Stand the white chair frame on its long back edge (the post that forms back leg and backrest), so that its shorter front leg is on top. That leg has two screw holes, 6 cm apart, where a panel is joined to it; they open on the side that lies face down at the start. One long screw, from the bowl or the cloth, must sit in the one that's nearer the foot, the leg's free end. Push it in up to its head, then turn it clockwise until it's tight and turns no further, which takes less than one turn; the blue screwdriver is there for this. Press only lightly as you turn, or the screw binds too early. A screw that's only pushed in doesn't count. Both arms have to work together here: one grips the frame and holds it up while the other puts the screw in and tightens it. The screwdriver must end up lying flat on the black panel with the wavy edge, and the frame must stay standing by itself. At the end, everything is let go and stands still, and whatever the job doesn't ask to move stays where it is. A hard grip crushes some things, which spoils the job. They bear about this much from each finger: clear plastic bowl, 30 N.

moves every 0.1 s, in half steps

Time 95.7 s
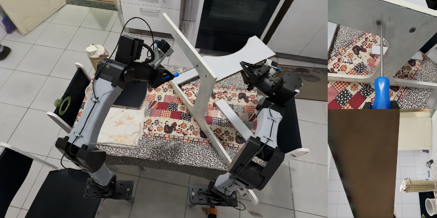C560 R576645383439496579494600501014 L509642364580553529548473417018

L500506504
L500504502
hold
hold
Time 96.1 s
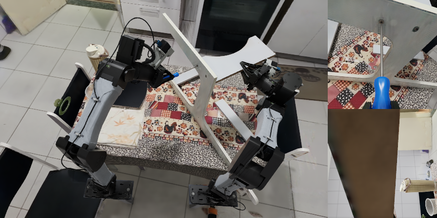C560 R576645383439496579494600501014 L509642364579554530549474417018

hold
L500500498508500505490
L500500498513500509490
L498500498521500512490
L498498498525500514490
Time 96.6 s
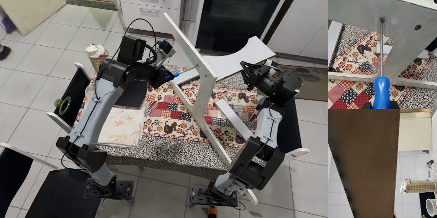C560 R576645383439496579494600501014 L509643365577555533551479416018

L496498496527502516490
L495500494527502516490
L495500494529502516490
L495500494529502516490
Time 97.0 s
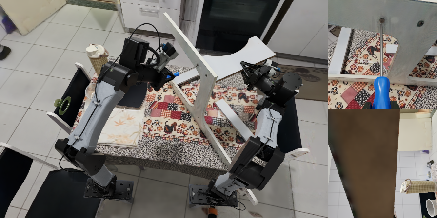C560 R576645383439496579494600501014 L510643365573556539551493414018

L495500494529502516490
L495500494529502516490
L493498493529502516490
L491496493529502516490
